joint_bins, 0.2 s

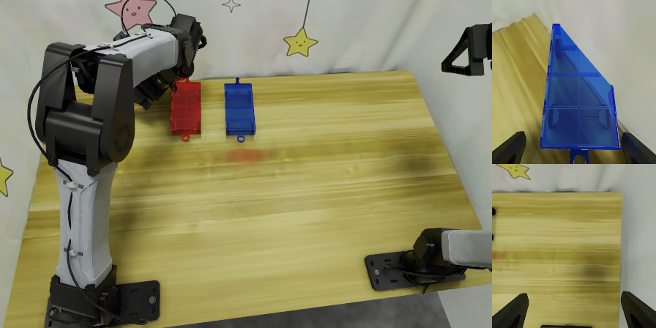R joints -12 78 98 -84 -7 -11, 276 -346 300, 45 3 -89, 2 -100 -3, 92. L joints -21 133 103 -48 -43 -71, 493 248 51, 39 59 -71, 83 -56 -1, 92. Camera -38 87 631, 44 -11 -89, -12 -99 6

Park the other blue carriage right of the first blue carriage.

128 128 128 128 128 128 254 129 129 127 130 128 129 255
